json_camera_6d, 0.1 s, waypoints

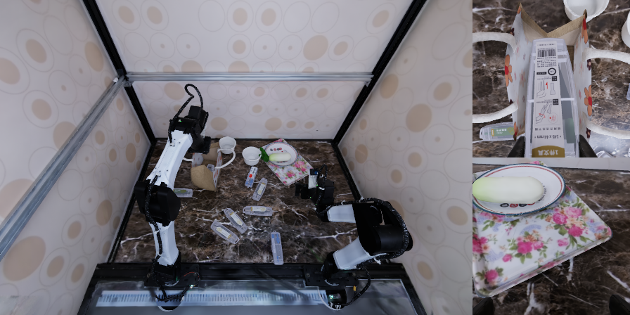R 342 127 967, -6 -35 93, 100 -5 4, 95. L -152 -34 859, 3 26 96, 99 9 -5, 37. Camera 892, 1 -64 -77
{"right": {"position": [0.342, 0.127, 0.967], "rotation": [-0.029, -0.935, -0.353, 0.998, -0.048, 0.045], "gripper": 0.095}, "left": {"position": [-0.152, -0.034, 0.859], "rotation": [0.103, -0.961, 0.258, 0.994, 0.093, -0.052], "gripper": 0.037}}

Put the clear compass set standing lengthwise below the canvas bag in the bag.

{"right": {"position": [0.342, 0.127, 0.967], "rotation": [-0.029, -0.935, -0.353, 0.998, -0.048, 0.045], "gripper": 0.095}, "left": {"position": [-0.153, -0.016, 0.896], "rotation": [0.058, -0.935, 0.351, 0.998, 0.055, -0.019], "gripper": 0.024}}
